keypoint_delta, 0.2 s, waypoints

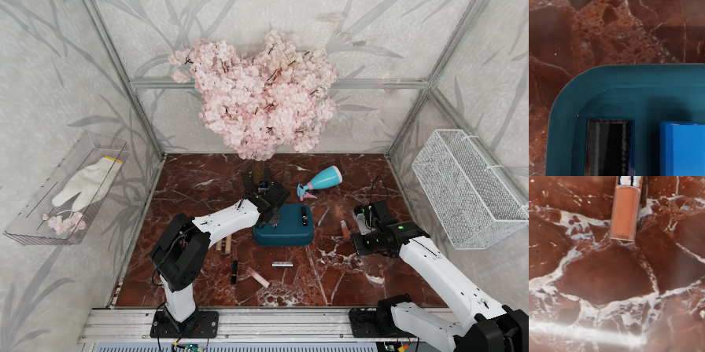R 319 776 334, -2 95 31, 99 -3 16, 38. L -2 789 456, 0 88 48, 100 -1 1, 21. Camera 889, 0 77 63, 100 0 0

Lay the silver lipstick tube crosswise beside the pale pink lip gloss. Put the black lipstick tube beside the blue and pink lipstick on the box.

R523499498500494519511498500 L499513500513502495485502495
